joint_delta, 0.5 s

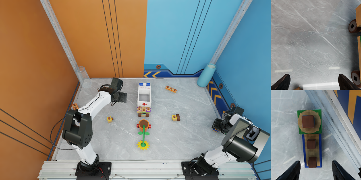R joints -41 89 47 -34 -2 -8, 228 -497 29, 22 -14 -97, -54 -84 0, 56. L joints -20 99 78 -39 -7 -14, 413 184 136, 51 -4 -86, -7 -100 1, 84. Camera -135 58 871, 65 1 -76, 0 -100 -1

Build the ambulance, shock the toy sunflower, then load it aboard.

R506521490533500499499 L500500500500500500499
